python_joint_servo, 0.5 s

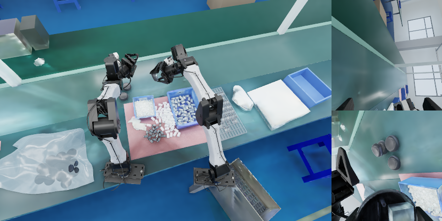R joints 24 138 138 -56 -43 51, 473 112 186, 9 79 -61, -18 -59 -79, 60. L joints 11 105 70 21 37 -70, 536 224 226, 87 -45 -19, 7 -27 96, 78. Camera -151 32 940, 48 1 -88, 7 -100 2
right.servo_j([0.427, 2.405, 2.412, -0.980, -0.742, 0.886])
right.gripper.move(0.060)
left.servo_j([0.184, 1.827, 1.218, 0.367, 0.648, -1.220])
left.gripper.move(0.078)

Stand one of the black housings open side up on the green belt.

right.servo_j([0.488, 2.561, 2.575, -1.031, -0.222, 0.301])
right.gripper.move(0.049)
left.servo_j([0.198, 2.133, 1.791, -0.507, 0.193, -1.350])
